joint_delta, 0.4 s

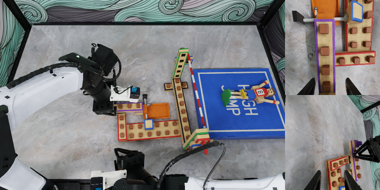R joints 90 92 44 3 35 -27, 101 82 106, 59 58 -57, 72 -4 70, 40. L joints -28 101 70 -54 13 58, 273 108 83, -2 -25 -97, -100 -2 3, 51. Camera -3 7 717, 45 0 -89, 0 -100 0

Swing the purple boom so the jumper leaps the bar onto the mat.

R500500500500500500501 L525454587379491520501
